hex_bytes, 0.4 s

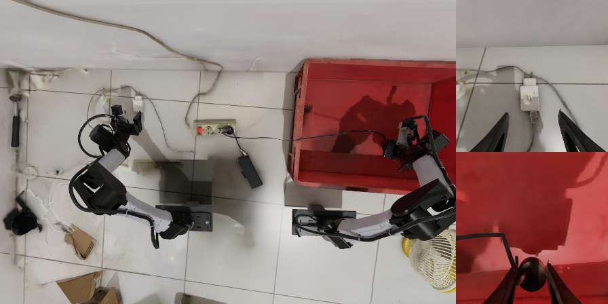R 486 1143 -71, -1 99 13, 98 4 -21, 35. L -537 1120 62, 6 66 75, 100 -1 -7, 62. Camera 1201, -12 99 -8, 99 12 0

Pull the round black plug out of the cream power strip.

7F27FC87E80D7FC805FFF800800800800800800559
